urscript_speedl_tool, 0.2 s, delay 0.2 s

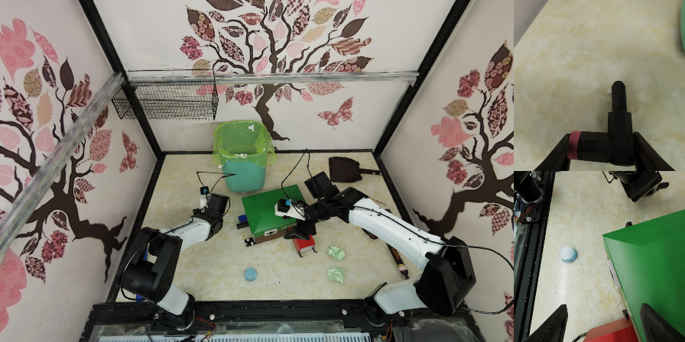R 90 707 354, -69 72 -2, 1 4 100, 70. L -220 827 479, -37 68 64, 92 19 33, 56. Camera 889, -1 76 64, 100 1 0

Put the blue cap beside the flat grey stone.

speedl(in_tool([0.000, 0.000, 0.000, 0.00, 0.00, 0.00]), a=5) # right
rq_move(62) # right
speedl(in_tool([0.033, -0.018, 0.083, -0.02, 0.12, -0.01]), a=5) # left
rq_move(212) # left
